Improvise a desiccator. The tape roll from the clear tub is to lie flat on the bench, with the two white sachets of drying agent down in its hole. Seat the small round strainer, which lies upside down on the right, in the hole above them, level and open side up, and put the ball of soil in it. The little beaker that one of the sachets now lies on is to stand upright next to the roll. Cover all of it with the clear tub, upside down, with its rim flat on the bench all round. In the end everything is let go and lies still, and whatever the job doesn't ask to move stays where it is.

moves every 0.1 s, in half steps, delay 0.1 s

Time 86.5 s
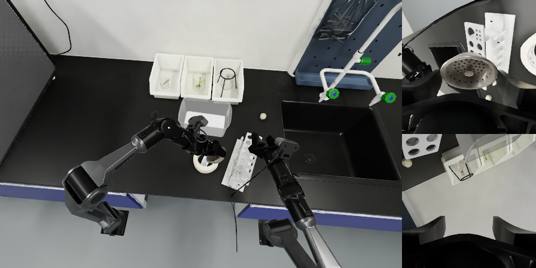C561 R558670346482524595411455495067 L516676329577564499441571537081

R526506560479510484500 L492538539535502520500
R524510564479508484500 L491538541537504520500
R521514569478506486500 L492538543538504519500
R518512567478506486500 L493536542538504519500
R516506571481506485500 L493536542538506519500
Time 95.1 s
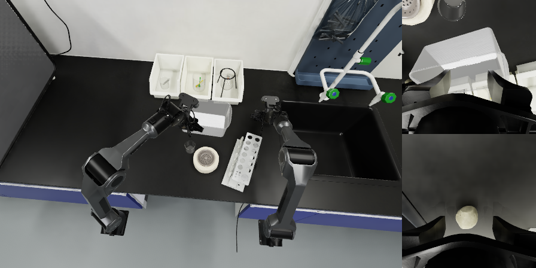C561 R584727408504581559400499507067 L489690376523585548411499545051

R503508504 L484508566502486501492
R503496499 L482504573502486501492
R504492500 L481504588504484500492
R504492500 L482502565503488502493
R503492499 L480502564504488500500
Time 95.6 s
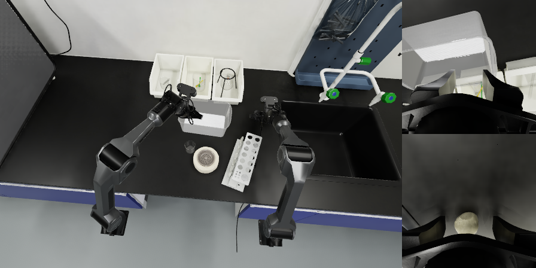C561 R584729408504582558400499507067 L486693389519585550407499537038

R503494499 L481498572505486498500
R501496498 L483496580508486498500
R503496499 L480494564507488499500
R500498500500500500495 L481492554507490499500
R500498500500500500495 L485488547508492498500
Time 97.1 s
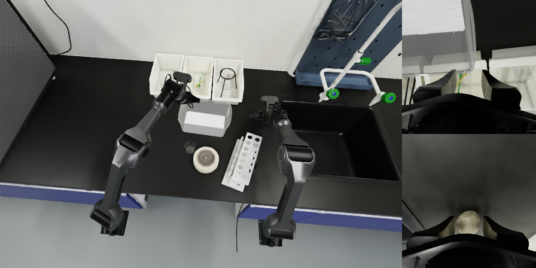C561 R584729408504582556400499508038 L482699413514581557403500524036

R500500500500500500492 L492470507507498499500
R500500500500500500492 L492468507507498499500
R500500500500500500492 L493468505507498499500
R500500500500500500495 L493468505507498499500
R500500500500500500495 L494472506
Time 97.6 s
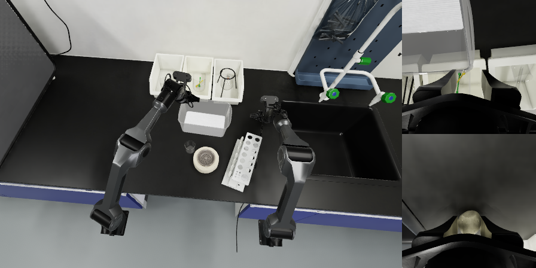C561 R584729408504582556400499508032 L482699414513581557403500523036

R500500500500500500506 L495476504
L497482501
L498490499
L500494500
hold
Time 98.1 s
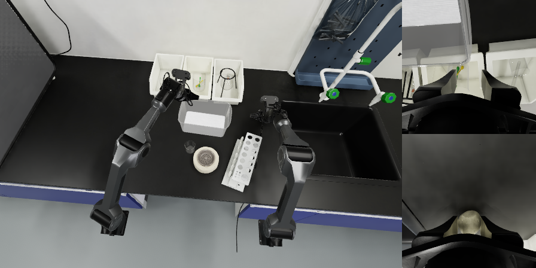C561 R584729408504582556400499508032 L481696414513579559403499523036

hold
hold
R499474486
R499448474
R487420470505498498500
R475408470510496499500
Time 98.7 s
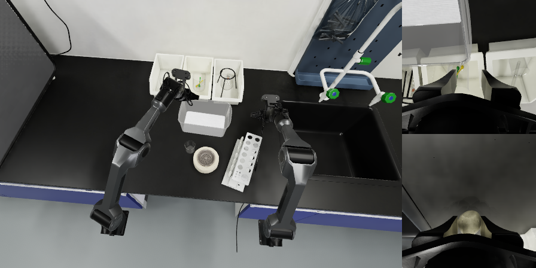C561 R584723406504582557400499508032 L481696414513579559403499523036

R458402481519492499500
R442398488524490498500
R428396494528486499500
R421394497531484499500
R422418484523484499500
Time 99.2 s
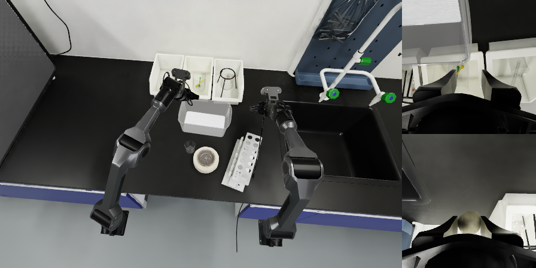C561 R576700403501573568400499502032 L481695414513579559403499523036

R423444473513484501500
R427464466507484499500
R430488456500484500500
R430506445493484501500
R431518439488482500500
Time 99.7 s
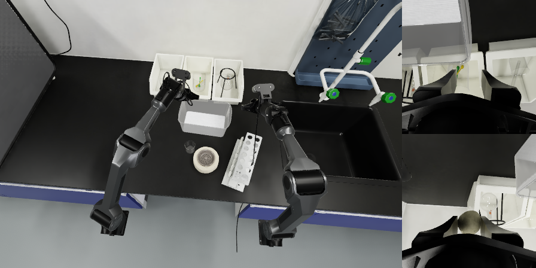C561 R562687397493567574400500491032 L481696414513579559403499523036

R431524439485482498500
R431526439485480498500
R431530439486480497500
R432532437484480496500
R430532436484480496500
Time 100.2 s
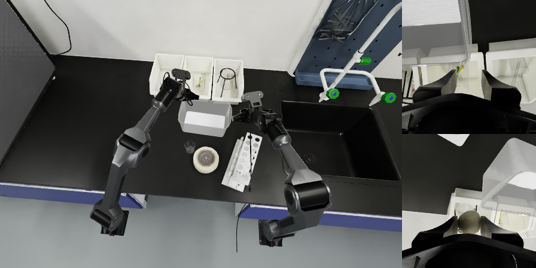C561 R549687383485572568402500479032 L481696414513579559403499523036

R433534435484480496500
R432536437482478495500
R431540439482478495500
R428542439482476495500
R428550439481476494500
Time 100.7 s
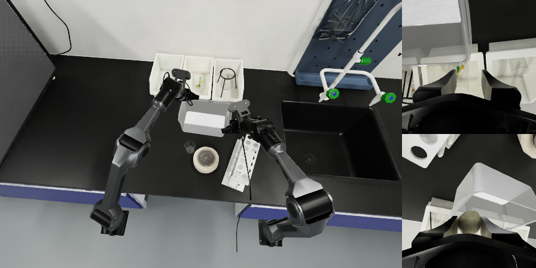C561 R536688370478577559407500464032 L481696414513579559403499523036

R429554442479476493500
R429558442478476490500
R431564443478478490500
R432572446477478487500
R434580447476478486500
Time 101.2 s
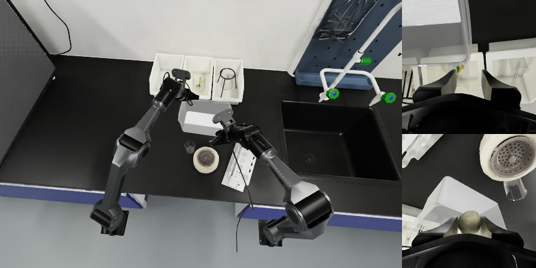C561 R521692358471582549414500449032 L481696414513579559403499523036

R434586450475478484500
R433586451475478484500
R438580456477480485500
R453564469482486488500
R475550484487492490500
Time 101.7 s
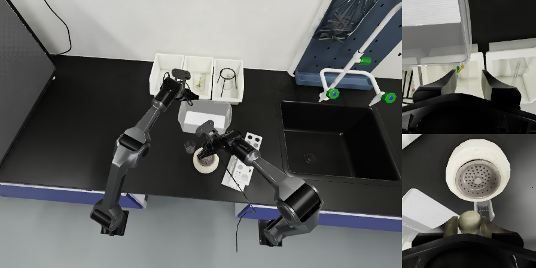C561 R508702349471589535423500436032 L481696414513579559403499523036

R491538492490498494500
R497550494491500495500
R497564496491500495500
R497574496491500495500
R498576495490500494500
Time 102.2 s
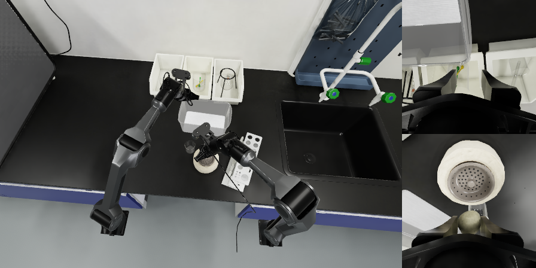C561 R506705348471590534424500435032 L481696414513579559403499523036

R498570495491500495500
R499558493492500493500
R499554493492500493500
R499554493492498493500
R501558494491500495500
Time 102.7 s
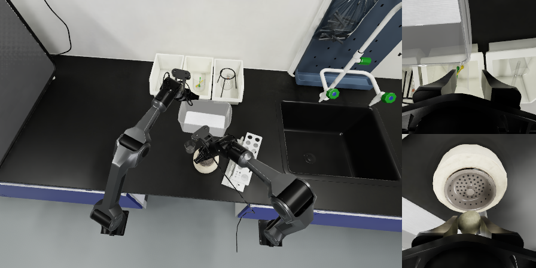C561 R506710348471590533424500435032 L481696414513580559403499523036

R501560494491500495500
R502560492492500493500
R502552492492500493500
R502546492492500493500
R502542492492498493500
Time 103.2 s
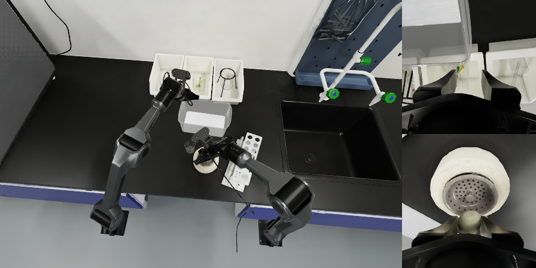C561 R506713348471590533424500435032 L481696414513580559403499523036

R502540492491500495500
R502540492491500495500
R504540493492500493500
R504534493494500494500
R501520494
R499508497
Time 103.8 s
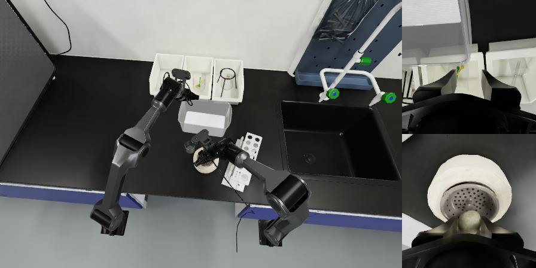C561 R506718347473591531424499435032 L481696414513580559403499523036

hold
hold
hold
R500500500500500500514
R503500499500500500510
R500500500500500500505
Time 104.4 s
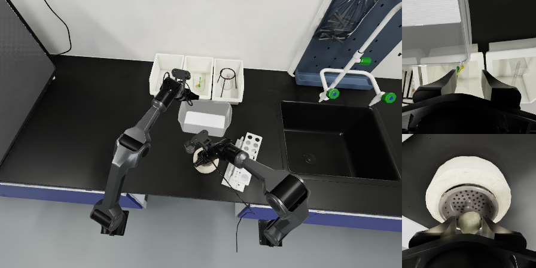C561 R506718347473591531424499435039 L481696414513580559403499523036

R502500501
hold
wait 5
R504478497 L501518498495500502500
R505458496 L502534497492500502500
R522438485503502504500 L501544494489500503500
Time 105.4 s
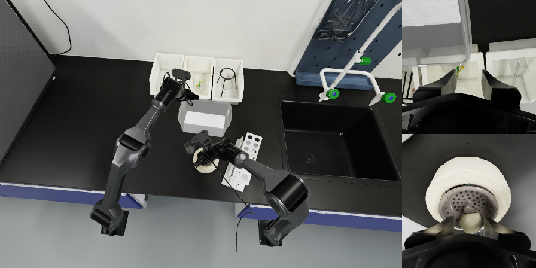C561 R506718347473592530424499435042 L481697414513580559403499523036

R537424475508502507500 L501548494487498502500
R541432472509502508500 L502542492488498500500
R549442466509504508500 L502542492488498500500
R555446462511504509500 L504536493491498500500
R558446461512506511500 L502538492491498500500
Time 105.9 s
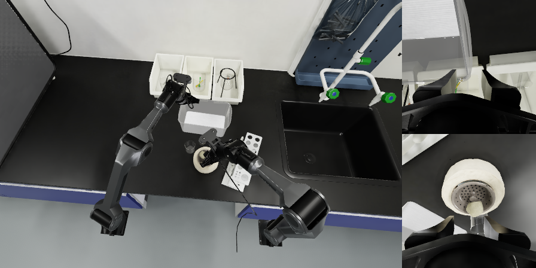C561 R513705342470588536423500437042 L481704414511583554403498522036

R561446465516508513500 L502528492491498500500
R561450468519510515500 L503520495494498499500
R561454472519512515500 L503512495
R565460479521516516515 L501504494
R569464483522518517515 L500500496
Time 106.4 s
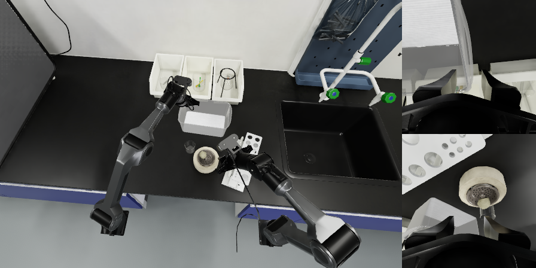C561 R527694334465580549419500442045 L481708413510585552403498522036

R560474490522518514508 L503500495
R562476496523520513512 L502500497498498499464
R568476501524524514512 L500500496498498499464
R552482506519520511506 L500500496498500499479
R552480509521522512511 L499502497499502502493
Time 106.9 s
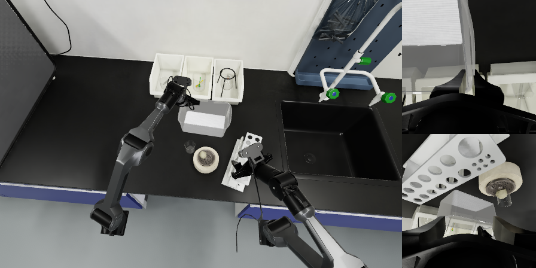C561 R542688330466568565411500454067 L481708413511585551402501519008

R561478509524526511511 L498502499501508507494
R573476509526532510513 L498502499501506507494
R577476509526534510508 L496502500501506507494
R572476510525534509500 L496502500500506504494
R565476511524530506500 L496504500500504504494
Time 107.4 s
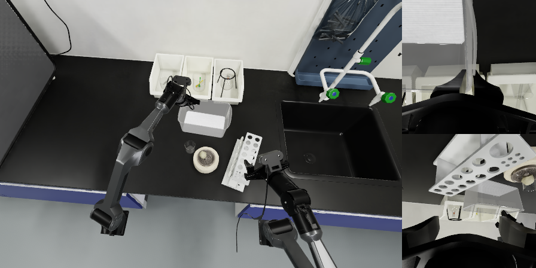C561 R556685329477555580404500472084 L482708413511585551402502518007

R552478513519524506500 L496504500
R533484514514516503500 L496506500
R526484515512514502500 L496506500
R524486514510514503500 L496506500
R526486515510514503500 L497506498
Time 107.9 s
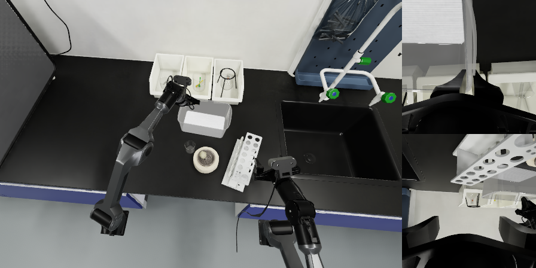C561 R564681328487544589401500485085 L482707413512585551402502520007

R526486515508512502500 L497506498
R525486516508512502500 L497504501
R521486516508510502500 L497504501
R521488516508510502500 L498504499
R519488515508510502500 L498504499
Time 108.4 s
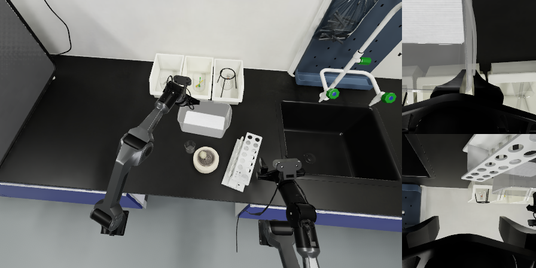C561 R569680328493540591400501493085 L481707413512585551402501520007

R514488517506508501500 L497504501
R509490517503504502500 L497504501
R506492517
R505492516
R503492515
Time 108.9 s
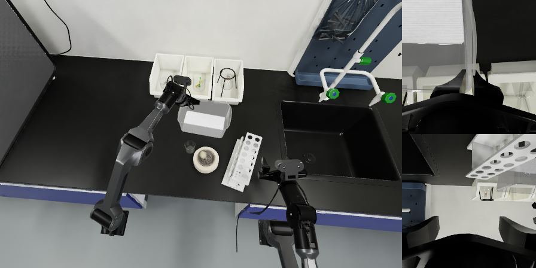C561 R571680328496539592400501495085 L481707413512585551402501520007

R503494515
R503494515
R502494513
R502492508
R500492504
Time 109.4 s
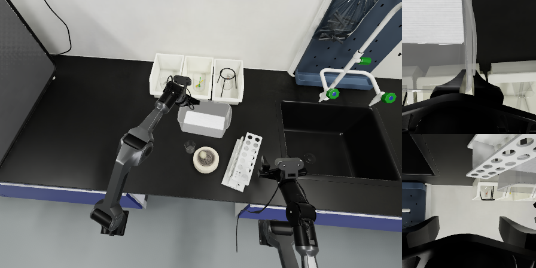C561 R571680329496539592400500496085 L481707413512585551402501520007

R499494502
hold
hold
hold
hold
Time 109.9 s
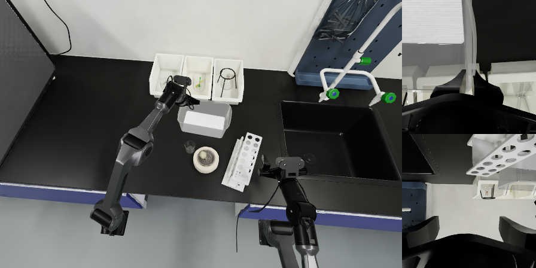C561 R571679330496538592400499497085 L481707413512585551402501520007

L500478491507502495494
L500454484514502487494
L500432479524504481494
L508410482533502475494
L521406491542504471494
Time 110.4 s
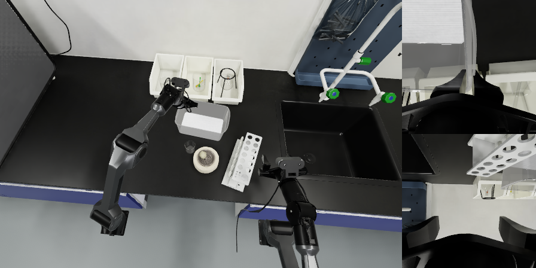C561 R571679330497538592400499497085 L479706409514583554403501523007

L531408501548506467494
L543414510552510465494
L549418516552512465494
L552422518551512462494
L554424519552514460494
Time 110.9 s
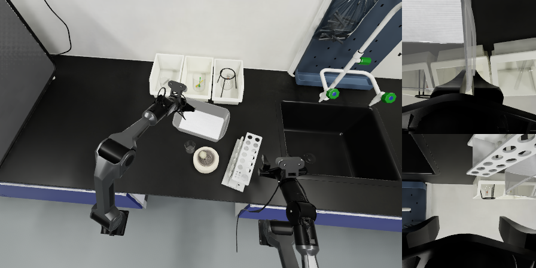C561 R571679330497538592400499496085 L480699407525567570406499535007

L552426518550516459494
L553428516548516456494
L549428514546518455494
L545428514544518454494
L544426511542520453494
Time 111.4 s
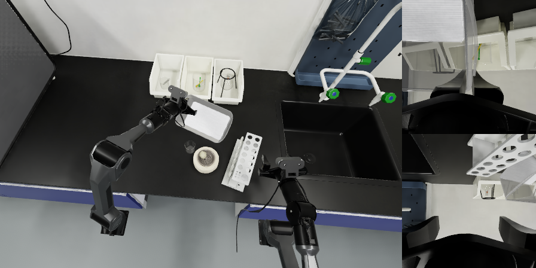C561 R571679330497538592400499496085 L486695408543542580412498548007

L543426510542522453494
L534434510529514457494
L522442510517506461494
L512448511507498467494
L509448512504496468494
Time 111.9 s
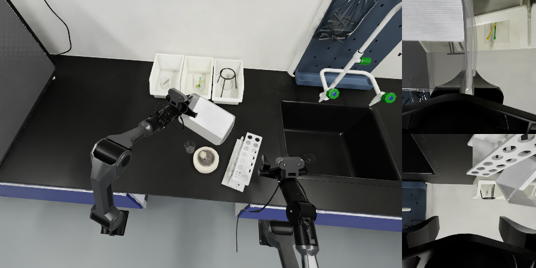C561 R571679330497538592400499496085 L491691408557524579419496559007

L508450511504496468494
L508450511504496468494
L509450509503496470494
L508452507505496475494
L506454506505498480494
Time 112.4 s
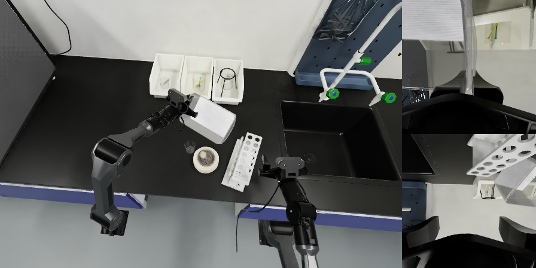C561 R571679330497538592400499496085 L492692409557522579419499558007

L504454505505498482494
L505460503505500487494
L503470502503500490494
L500480500
L501486498
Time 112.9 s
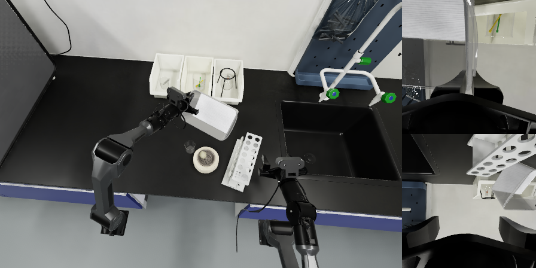C561 R571679330497538592400499496085 L492688410557517580418505557007

L501490498
L501492498
L498496499
hold
hold
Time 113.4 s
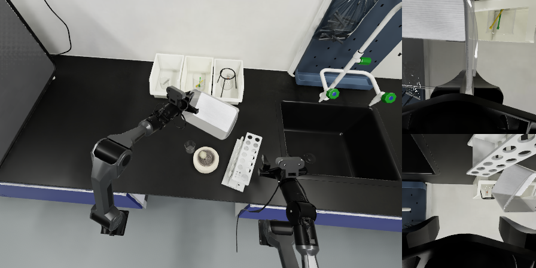C561 R571679330497538592400499496085 L492686410557515580418505557007

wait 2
L499516497502500501494
L497528496503500499494
L497540494505500498494
L494552494
L494562494503498499494
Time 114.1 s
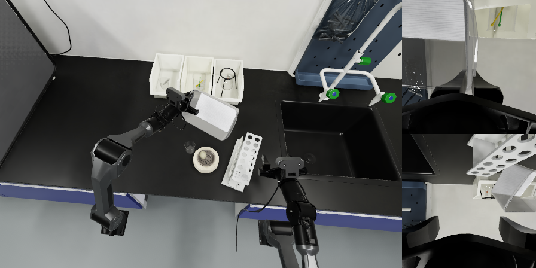C561 R571679330497538592400499496085 L492687409558512580419504558007

L494566494503498499494
L495550497
L497534498
L493526484509500496507
L485528469520500493500
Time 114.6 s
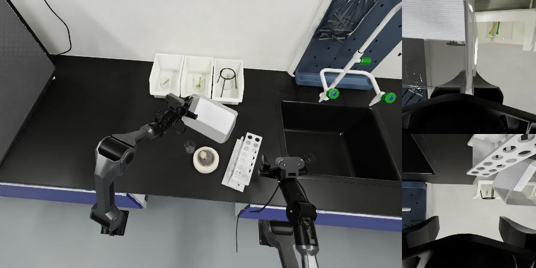C561 R571679330497538592400499496085 L491693408558508581419504558007

L479530461527500488500
L478532458529498489500
L478538458520498497509
L478542458509498505500
L480550457500498512514
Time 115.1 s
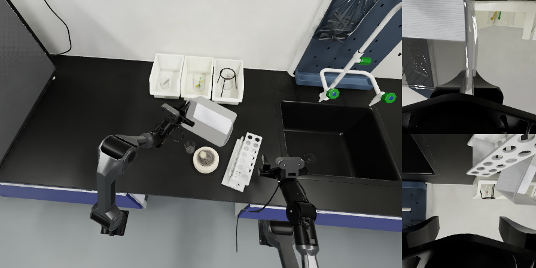C561 R571679330497538592400499496085 L488693401558488581419502558007

L482556458495500518500
L485558457493500521496
L486560460493500521490
L489558466493500521495
L492552477495500518500
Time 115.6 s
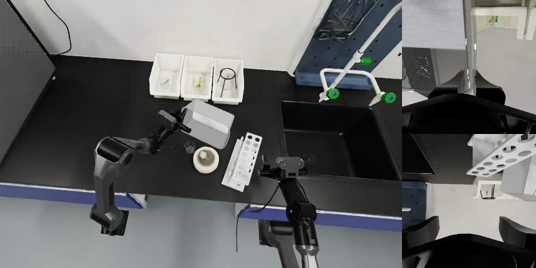C561 R571679330497538592400499496085 L484696394557491581418500558010

L497548485495500513500
L500544488496500511513
L500544488496500511513
L500544488496502511507
L500542488496502511500
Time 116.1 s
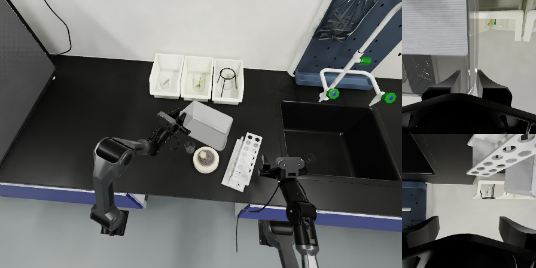C561 R571679330497538592400499496085 L484697393557493582418498557021

L500536491497502510500
L501530494498502508500
L503522495488500514500
L500512496478496520500
L498514495467494527505
